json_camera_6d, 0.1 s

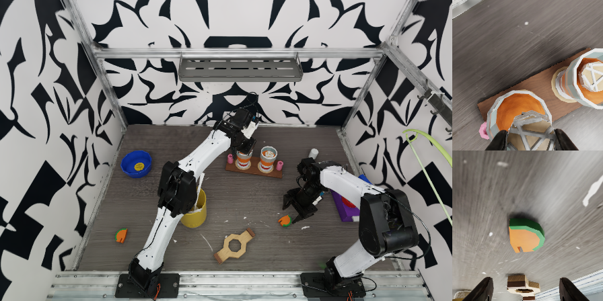R 238 237 873, -36 72 59, 45 69 -57, 56. L 83 -15 970, 33 20 92, 80 45 -38, 39. Camera 883, 1 -64 -77
{"right": {"position": [0.238, 0.237, 0.873], "rotation": [0.817, -0.067, 0.573, 0.453, 0.689, -0.566], "gripper": 0.056}, "left": {"position": [0.083, -0.015, 0.970], "rotation": [0.494, -0.870, 0.008, 0.805, 0.453, -0.383], "gripper": 0.039}}

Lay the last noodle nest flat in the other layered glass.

{"right": {"position": [0.238, 0.237, 0.873], "rotation": [0.817, -0.067, 0.573, 0.453, 0.689, -0.566], "gripper": 0.055}, "left": {"position": [0.079, -0.024, 0.976], "rotation": [0.458, -0.889, -0.005, 0.829, 0.429, -0.358], "gripper": 0.038}}
